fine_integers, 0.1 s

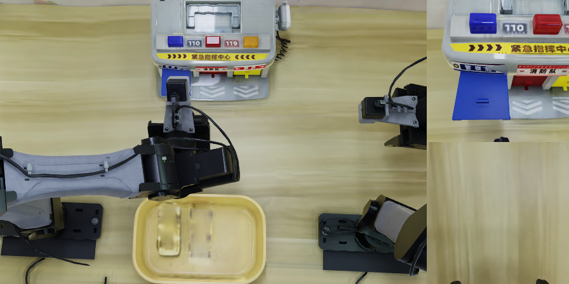R 177 -313 138, -1 37 -93, 100 1 -1, 54. L 200 56 138, 84 0 -54, 2 -100 4, 0. Camera -87 -10 1053, 24 1 -97, 4 -100 0
17651,-31316,13810,-20006,-20153,-3831,5375,20015,5578,13763,27381,605,14973,0

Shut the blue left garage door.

17634,-31319,13820,-20006,-20152,-3822,5422,23566,6276,15027,27479,170,15263,0
